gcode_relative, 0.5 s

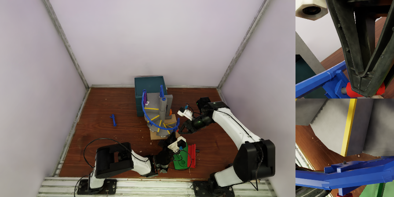R 244 -143 172, -10 69 -72, 46 -61 -65, 11. L 233 -102 158, 92 -39 0, -34 -80 -50, 0. Camera -110 35 874, 64 1 -77, 2 -100 0

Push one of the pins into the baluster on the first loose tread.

T1 G91 G1 X0.3 Y1.1 Z0.0 A-1.9 B2.6 C4.4 S0.0
T2 G91 G1 X-0.4 Y-0.9 Z-0.5 A0.1 B0.0 C-0.3 S0.0
